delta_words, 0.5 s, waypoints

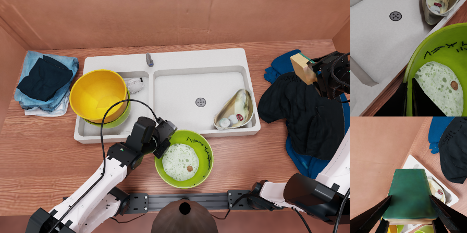R 374 519 347, -18 68 71, 50 69 -53, 55. L -55 763 222, 51 76 41, 68 -6 -73, 5. Camera 887, -3 93 38, 100 4 0

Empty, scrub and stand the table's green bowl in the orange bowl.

R right 0 tipaway 0 close 40 L up 30 near 1 tipaway 0 close 5
